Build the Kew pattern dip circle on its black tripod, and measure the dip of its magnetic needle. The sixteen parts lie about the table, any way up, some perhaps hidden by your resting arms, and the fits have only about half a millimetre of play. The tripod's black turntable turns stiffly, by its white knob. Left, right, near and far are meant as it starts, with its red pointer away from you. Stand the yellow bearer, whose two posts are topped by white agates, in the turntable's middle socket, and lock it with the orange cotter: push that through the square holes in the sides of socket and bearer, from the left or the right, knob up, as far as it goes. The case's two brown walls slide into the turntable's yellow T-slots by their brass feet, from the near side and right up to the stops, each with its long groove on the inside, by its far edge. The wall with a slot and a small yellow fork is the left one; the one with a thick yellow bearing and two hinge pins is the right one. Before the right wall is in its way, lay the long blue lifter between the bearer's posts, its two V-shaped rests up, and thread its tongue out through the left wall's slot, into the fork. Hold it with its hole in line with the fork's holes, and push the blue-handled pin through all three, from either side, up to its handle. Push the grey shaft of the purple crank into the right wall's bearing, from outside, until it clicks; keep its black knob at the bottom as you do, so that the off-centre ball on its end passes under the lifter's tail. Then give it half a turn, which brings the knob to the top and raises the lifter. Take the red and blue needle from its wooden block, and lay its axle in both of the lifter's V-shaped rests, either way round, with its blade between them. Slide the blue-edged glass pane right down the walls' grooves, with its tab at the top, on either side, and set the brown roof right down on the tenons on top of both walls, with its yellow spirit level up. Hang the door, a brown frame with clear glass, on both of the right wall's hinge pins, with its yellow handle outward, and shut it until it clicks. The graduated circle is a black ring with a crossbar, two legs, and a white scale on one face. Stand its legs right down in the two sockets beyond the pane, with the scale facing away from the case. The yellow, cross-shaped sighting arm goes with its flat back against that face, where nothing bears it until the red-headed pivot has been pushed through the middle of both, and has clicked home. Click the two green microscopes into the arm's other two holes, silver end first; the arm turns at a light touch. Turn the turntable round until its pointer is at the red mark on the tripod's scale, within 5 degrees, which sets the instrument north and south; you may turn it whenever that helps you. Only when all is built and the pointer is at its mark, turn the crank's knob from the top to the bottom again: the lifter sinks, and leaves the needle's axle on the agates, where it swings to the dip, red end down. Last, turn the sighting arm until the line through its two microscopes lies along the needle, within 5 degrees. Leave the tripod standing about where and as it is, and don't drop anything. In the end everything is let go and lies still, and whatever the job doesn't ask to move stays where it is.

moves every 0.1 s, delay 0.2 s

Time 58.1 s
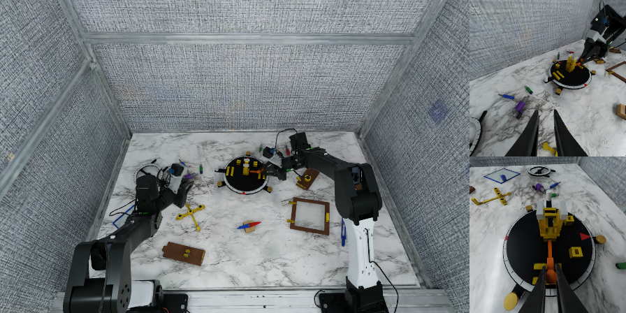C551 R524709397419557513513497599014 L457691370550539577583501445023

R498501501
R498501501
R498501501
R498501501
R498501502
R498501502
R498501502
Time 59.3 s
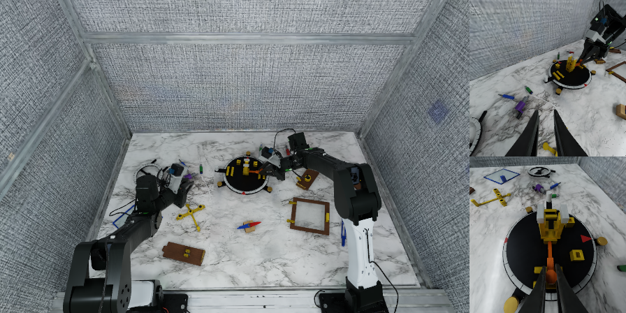C551 R523709397419557513514497599014 L457691370550539577583501445023

R491503502501499503490
R489503502501499505490
R487503503501499505490
R487502502501498505490
R489502502500498504490
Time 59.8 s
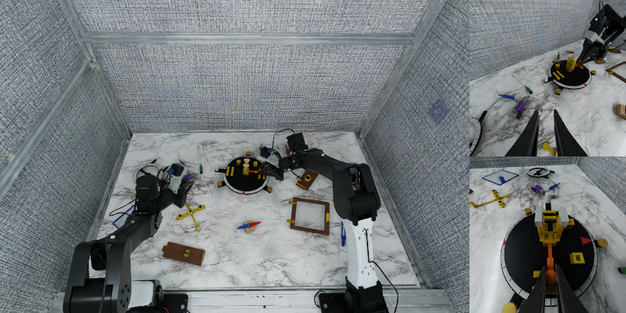C551 R521709398419556514515497599014 L457691370550539577583501445023

R491502501500499504490
R492501501500499504490
R492501501500499504490
R492501501500498503490
R493501501500498503490
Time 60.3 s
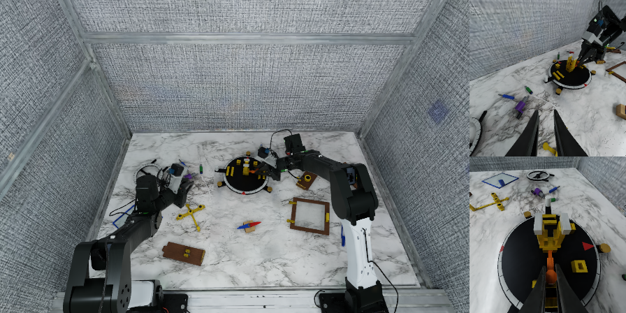C551 R519709398417555514515497599014 L457691370550539577583501445023

R493501501501498503490
R493501501500498503490
R493501501501498503490
R493501501501498503490
R494501501501498503490
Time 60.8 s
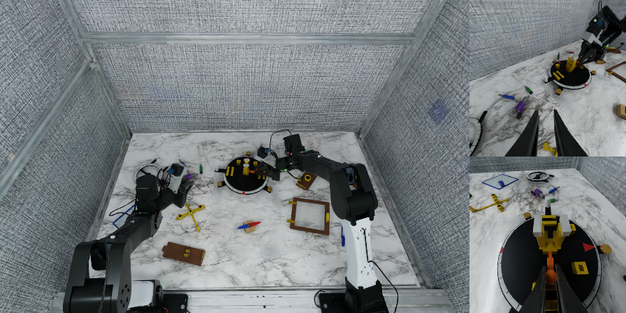C551 R518709398417554514515498599014 L457691370550539577583501445023

R500500500500500500490
R500500500500500500490
R503500500
R504500500
R500499500499500500490 L502496498495498497500
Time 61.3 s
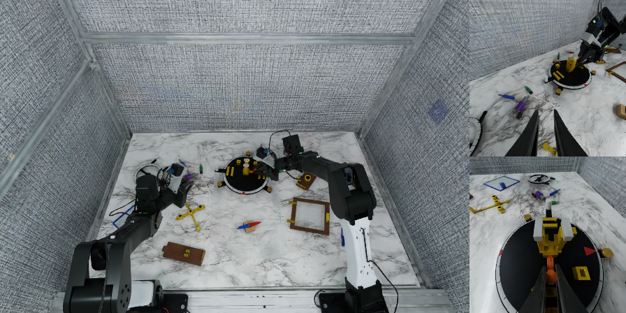C551 R517709398416552514514497599014 L457691370550539577583501445023

R496498500500499502490 L504491495490496493500
R494496499500498502490 L502495488482493489540
R494495498500498503490 L501502481475490486540
R494494497500498502490 L500514470464486481540
R493494497500497503490 L500523463455482478524
R495495498500498502490 L500525456450478476515
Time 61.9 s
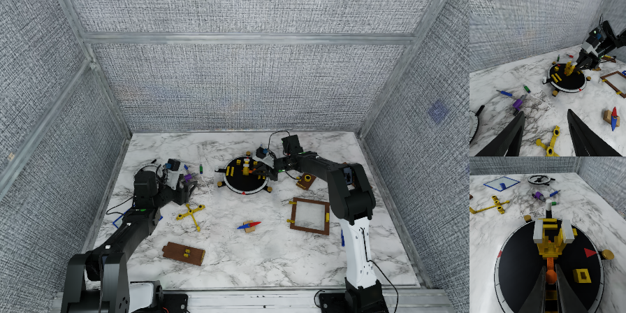C551 R516710398416552514514497599014 L458686368549545574587483453071

R498496499 L500525453448475476500
R501498500499499501490 L499527449447472478500
R504501500498500500490 L498528446446470479500
R504500500498500500520 L497528443446468482500
R503500500499500500520 L496527441446467484500
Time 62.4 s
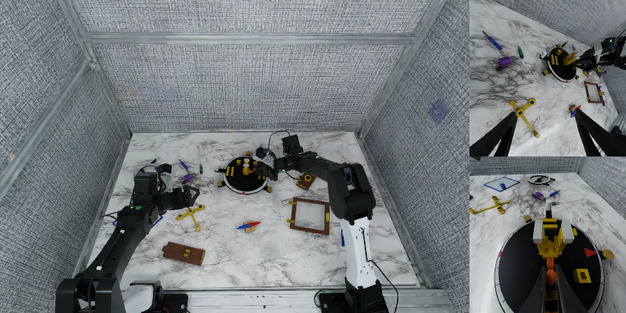C551 R516710398416552514514497599014 L459689355548565559584446492085

R512498496497501499517 L496529439445465487500
R521495493496501499500 L496532438443463490500
R527492491496501498500 L496530439446464494500
R530489488496500498500 L495527440449465496500
R538477499501506498500 L494527439454469500500
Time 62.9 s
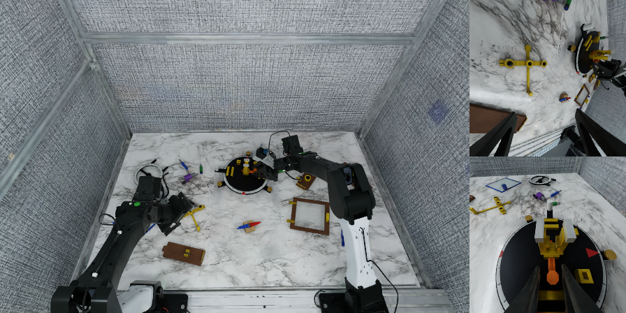C551 R516710397415551512513499599031 L459695339544584532563446555085

R545469507505512497500 L494528438457472502500
R560460500506524498500 L495526445463477503500
R571452493508534499500 L494524449467480504500
R577452479507540501500 L494520456472484504500
R576452478508542503500 L495517461475486504500
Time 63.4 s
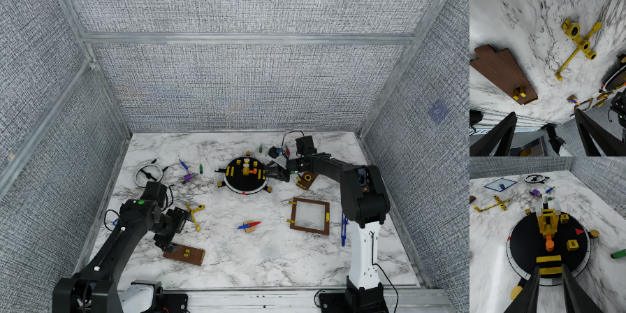C551 R530706395418553521525500597031 L459701326541591508538475589085

R567461479508539504500 L496516465478488503500
R559470481507536505500 L496515467480490503500
R549478485507531505500 L497512472484493502500
R544482486506527505500 L498510477487495501500
R538483489506523504500 L498509479489496501500
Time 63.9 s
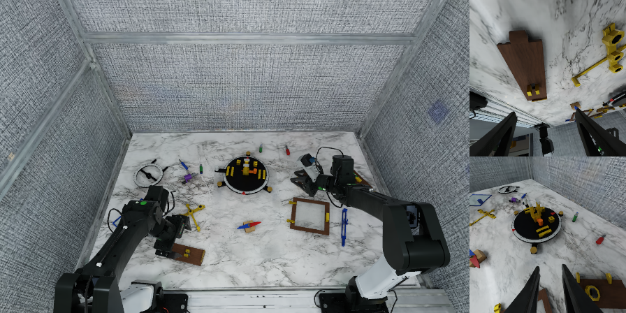C551 R554694381432548556563498578031 L459704321540592499524490596085

R535484491506520503500 L498509479489497501500
R530486493506517502500 L498509479489498501500
R527489493505515502500 L498509479489499501500
R519490496504512502500 L498509479490499501500
R513490498503508502500 L498509479490499501500
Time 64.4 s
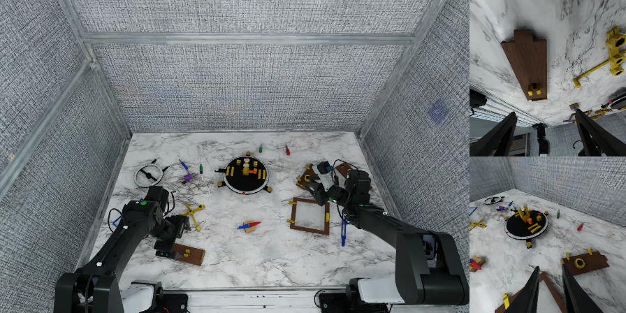C551 R564691374443542571578500563031 L459704321540592499522492597085

R511490501503506500500 L499507480491499501500
R511492501503506499500 L499504485493499501500
R511493501503505499500 L499502491496499501500
R511493501503505499500 L499501496
R511494501502505499500
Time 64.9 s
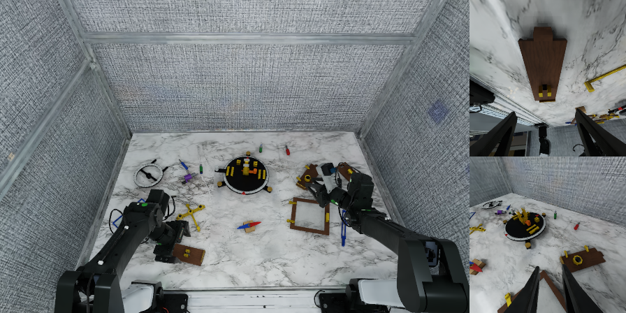C551 R565690373445539573580502559031 L458706316539592493521499598085

R510495500502505498500
R509496500502505498500
R506498500501503499500
R505501501
R503501501
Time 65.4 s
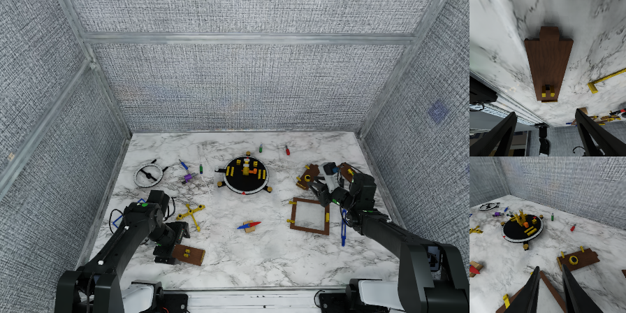C551 R567688374448538576582500557031 L458706316539592491520501598085

hold
hold
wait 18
L504508501499501500500
L507517502499502500500
L510524502498502501500
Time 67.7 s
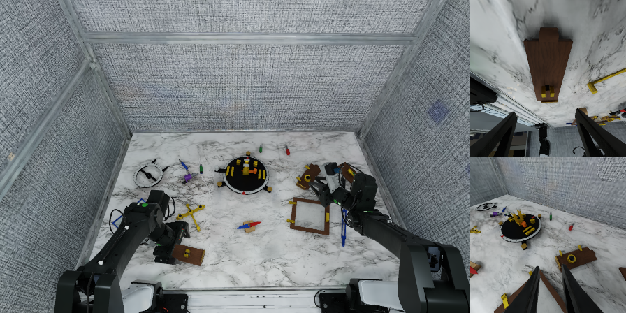C551 R568689374448538577583500556031 L458706316538592492521500598085

L510527503497502501500
L508524505
L506521506
L503516505
L502512503
